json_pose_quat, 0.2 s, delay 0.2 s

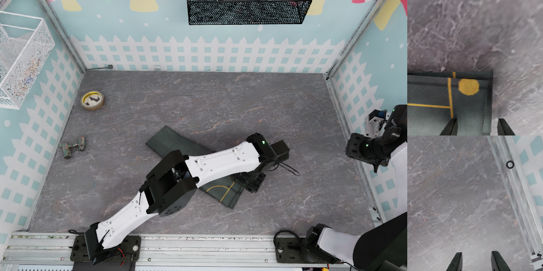R 267 -443 155, 38 -13 -92, -34 -94 0, 31. L 204 -117 20, -2 4 -100, -55 -83 -2, 40. Camera -43 23 781, 50 -1 -87, 1 -100 1
{"right": {"position": [0.267, -0.443, 0.155], "rotation": [0.033, 0.964, -0.168, 0.202], "gripper": 0.031}, "left": {"position": [0.204, -0.117, 0.020], "rotation": [0.015, -0.957, 0.290, 0.013], "gripper": 0.040}}

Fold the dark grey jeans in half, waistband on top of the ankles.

{"right": {"rotation": [0.033, 0.964, -0.169, 0.203], "gripper": 0.032}, "left": {"position": [0.205, -0.120, 0.017], "rotation": [0.005, -0.958, 0.286, 0.002], "gripper": 0.027}}
